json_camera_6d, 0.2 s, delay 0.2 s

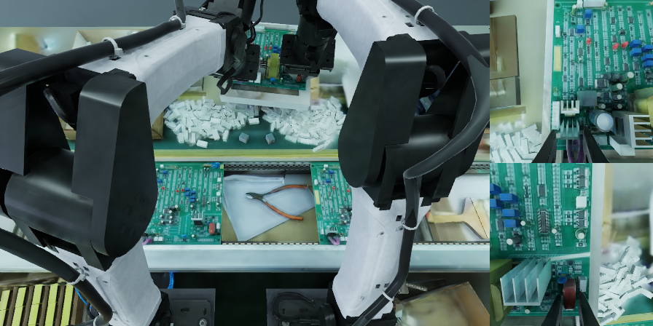R 121 -195 588, 4 18 98, 99 11 -6, 14. L -18 -209 583, 8 -19 98, 99 12 -6, 22. Camera 556, 0 -43 -90
{"right": {"position": [0.121, -0.195, 0.588], "rotation": [0.125, -0.976, 0.177, 0.991, 0.115, -0.064], "gripper": 0.014}, "left": {"position": [-0.018, -0.209, 0.583], "rotation": [0.110, -0.974, -0.196, 0.991, 0.123, -0.058], "gripper": 0.022}}

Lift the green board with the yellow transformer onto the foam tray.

{"right": {"position": [0.121, -0.211, 0.556], "rotation": [0.127, -0.987, 0.100, 0.991, 0.122, -0.047], "gripper": 0.019}, "left": {"position": [-0.018, -0.222, 0.553], "rotation": [0.091, -0.960, -0.265, 0.991, 0.114, -0.071], "gripper": 0.031}}
